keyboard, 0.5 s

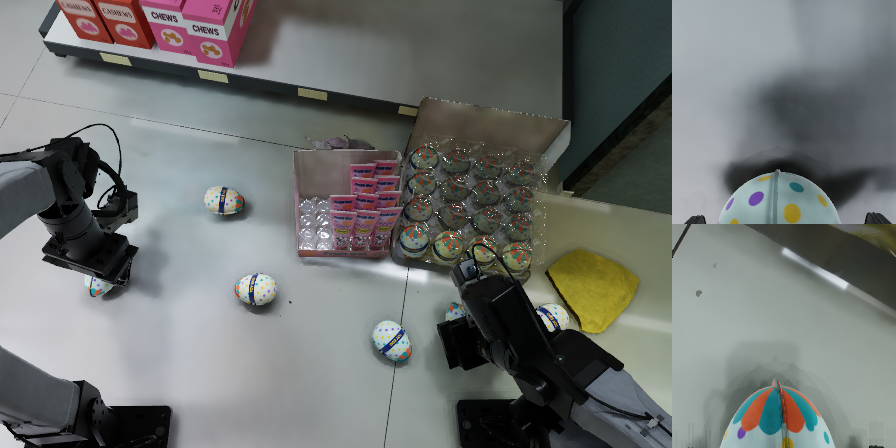R 230 758 151, -12 91 39, 94 -1 33, 75. L -349 756 230, -5 98 -20, 95 -1 -31, 72. Camera 785, 3 92 39, 100 -3 0

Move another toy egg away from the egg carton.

R> d1 x1 L> d1 r1 x1
